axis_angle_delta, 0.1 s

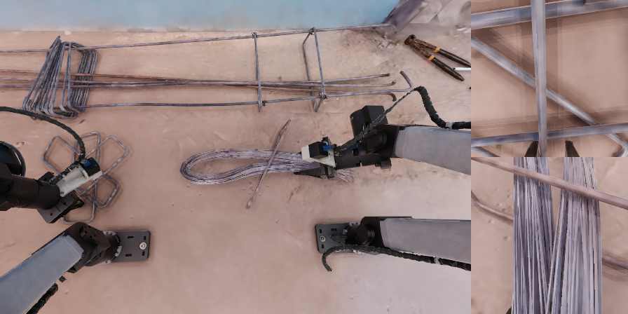R 189 -178 38, 0 82 -58, 100 0 0, 42. L 113 399 17, -3 -1 -100, -70 -71 3, 21. Camera 59 8 567, 28 -3 -96, -3 -100 3

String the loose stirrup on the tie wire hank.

right position: 0.0 0.0 0.0; gripper: 0.0
left position: 0.5 0.3 -0.3; rotation: 0.28 -0.82 -0.49 1.2; gripper: 2.0
